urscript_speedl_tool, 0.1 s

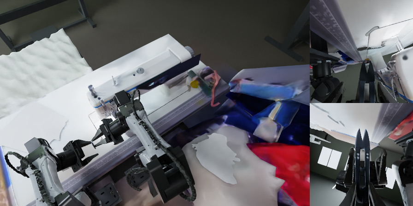R -236 694 275, -83 43 -36, 51 31 -80, 21. L -263 745 266, 54 64 55, -51 -27 82, 52. Camera 862, -2 84 54, 100 2 0

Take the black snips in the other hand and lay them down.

speedl(in_tool([0.000, 0.000, 0.000, 0.00, 0.00, 0.00]), a=5) # right
rq_move(212) # right
speedl(in_tool([0.001, 0.003, 0.027, 0.00, 0.00, 0.00]), a=5) # left
rq_move(130) # left
